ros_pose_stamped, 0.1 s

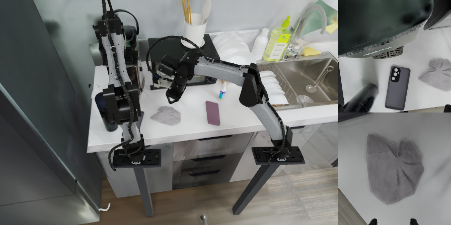R 233 151 141, 14 24 -96, 90 -43 2, 32. L 272 353 315, 44 0 -90, -1 -100 0, 93. Camera -481 180 902, 64 -1 -77, -2 -100 0
right_pose: {position: {x: 0.2332, y: 0.1506, z: 0.1413}, orientation: {x: -0.836, y: -0.531, z: -0.123, w: 0.063}}
right_gripper: {position: 0.0325}
left_pose: {position: {x: 0.2717, y: 0.3526, z: 0.3147}, orientation: {x: 0.974, y: -0.005, z: 0.225, w: 0.000}}
left_gripper: {position: 0.0932}

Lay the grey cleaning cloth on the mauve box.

right_pose: {position: {x: 0.2266, y: 0.1550, z: 0.1334}, orientation: {x: -0.820, y: -0.560, z: -0.099, w: 0.066}}
right_gripper: {position: 0.0324}
left_pose: {position: {x: 0.2716, y: 0.3526, z: 0.3147}, orientation: {x: 0.974, y: -0.005, z: 0.225, w: 0.000}}
